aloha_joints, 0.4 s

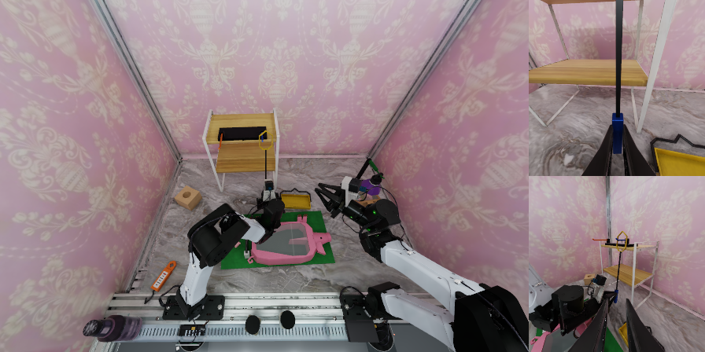R joints 14 66 26 49 -38 6, 308 -125 291, 61 78 12, 79 -62 -1, 25. L joints -46 120 54 55 -53 -8, 428 56 127, 99 13 -11, 13 -99 -1, 13. Camera -51 64 797, 63 0 -77, 0 -100 0
[-0.795, 2.088, 0.940, 0.958, -0.924, -0.140, 0.14, 0.247, 1.146, 0.445, 0.862, -0.663, 0.113, 0.26]

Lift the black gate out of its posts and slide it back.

[-0.791, 2.135, 0.945, 0.978, -0.946, -0.147, 0.00, 0.247, 1.146, 0.445, 0.862, -0.663, 0.113, 0.27]
